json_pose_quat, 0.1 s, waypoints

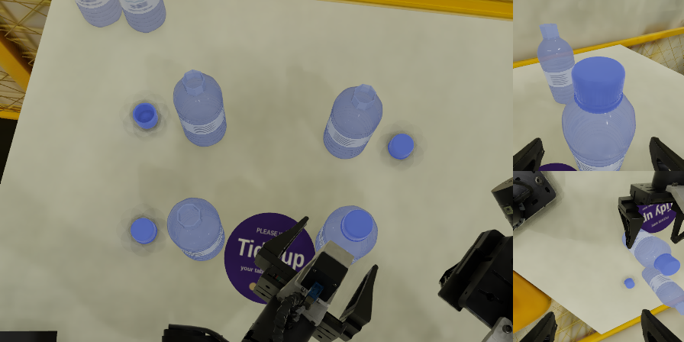R 137 -213 235, 10 7 -99, 52 85 11, 73. L 191 -100 95, 86 -46 -24, -48 -88 -1, 92. Camera 92 -22 701, 29 4 -96, 13 -99 0
{"right": {"position": [0.137, -0.213, 0.235], "rotation": [0.037, 0.272, 0.960, 0.048], "gripper": 0.073}, "left": {"position": [0.191, -0.100, 0.095], "rotation": [0.148, 0.761, -0.196, 0.600], "gripper": 0.092}}

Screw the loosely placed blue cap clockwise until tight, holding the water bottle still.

{"right": {"position": [0.148, -0.201, 0.234], "rotation": [0.040, 0.269, 0.961, 0.047], "gripper": 0.074}, "left": {"position": [0.193, -0.105, 0.094], "rotation": [0.176, 0.746, -0.173, 0.619], "gripper": 0.093}}
